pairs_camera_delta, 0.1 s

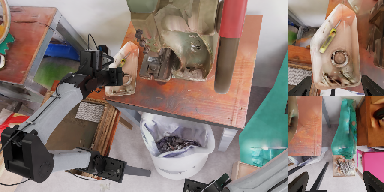R 387 9 498, 36 -11 93, 93 16 -34, 92. L -126 -85 893, 25 -20 95, 97 0 -26, 83. Camera 870, -25 -35 -90

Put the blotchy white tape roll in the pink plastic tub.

R: position x=+0 y=+0 z=+0 rotation rx=+0.1 ry=+0.0 rz=+0.0 | L: position x=-5 y=+32 z=-1 rotation rx=-2.2 ry=+0.3 rz=+1.1 grip=+1
